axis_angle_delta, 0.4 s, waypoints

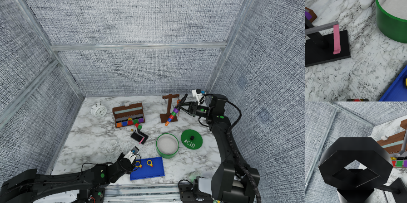R 359 -222 318, 45 88 -13, 36 -32 -88, 20. L 182 41 93, 69 -44 -58, -64 -74 -21, 12. Camera -61 -66 846, 66 -1 -76, -3 -100 -1

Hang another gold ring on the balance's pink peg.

right position: 0.0 0.0 0.0; gripper: 0.0
left position: 3.8 -1.0 2.7; rotation: -0.94 -0.24 0.23 20.8; gripper: 0.0
